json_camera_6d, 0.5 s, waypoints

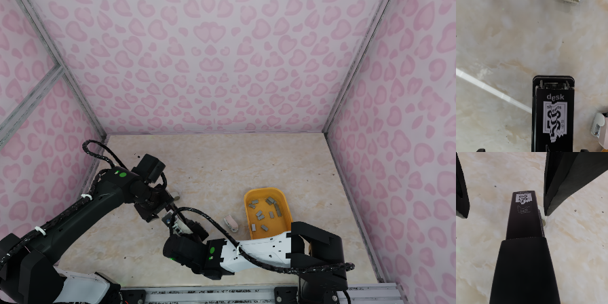R -147 242 776, -41 -25 88, 75 -64 17, 38. L -216 194 793, 20 51 84, 74 -64 22, 59. Camera 890, 0 -64 -77
{"right": {"position": [-0.147, 0.242, 0.776], "rotation": [-0.522, -0.724, -0.451, 0.748, -0.642, 0.167], "gripper": 0.038}, "left": {"position": [-0.216, 0.194, 0.793], "rotation": [-0.647, -0.573, 0.504, 0.736, -0.642, 0.215], "gripper": 0.059}}

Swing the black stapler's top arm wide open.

{"right": {"position": [-0.147, 0.242, 0.776], "rotation": [-0.526, -0.723, -0.447, 0.744, -0.646, 0.170], "gripper": 0.000}, "left": {"position": [-0.210, 0.196, 0.825], "rotation": [-0.691, -0.601, 0.401, 0.699, -0.698, 0.158], "gripper": 0.052}}
